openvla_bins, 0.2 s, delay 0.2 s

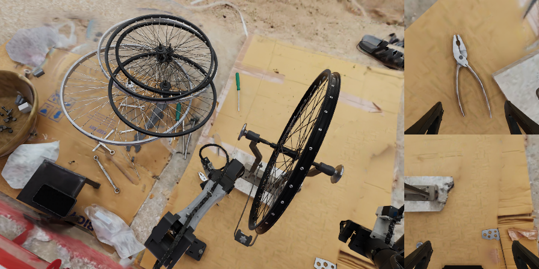R 457 286 654, 22 -3 98, 89 43 -19, 93. L 52 209 952, -10 19 98, 88 -44 17, 78. Camera 1040, 0 -41 -91

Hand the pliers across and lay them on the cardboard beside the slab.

128 128 128 128 128 128 255 129 133 132 127 126 123 212
